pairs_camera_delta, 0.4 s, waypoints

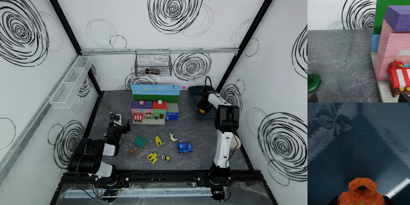R 413 62 1051, 17 45 88, 74 52 -41, 47. L -226 132 905, 7 -59 80, 100 4 -6, 89. Camera 890, 0 -64 -77

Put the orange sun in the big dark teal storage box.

R: position x=+5 y=+8 z=+3 rotation rx=-1.6 ry=+0.4 rz=+0.3 grip=-45 | L: position x=+0 y=+0 z=+0
